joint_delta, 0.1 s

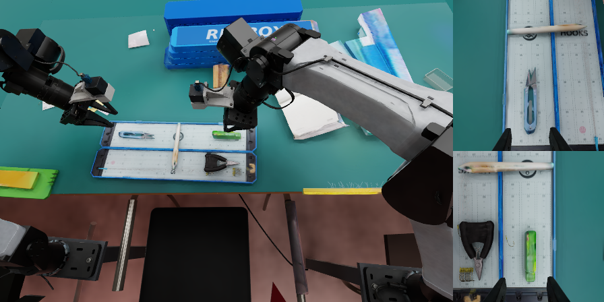R joints 46 136 126 -63 -17 -44, 337 16 95, -2 41 -91, 100 3 -1, 40. L joints 3 106 77 -63 35 92, 333 319 97, 0 -57 -82, -100 -2 1, 37. Camera 57 -23 568, 39 7 -92, 8 -100 -5

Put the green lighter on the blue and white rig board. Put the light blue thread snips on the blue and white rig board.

done
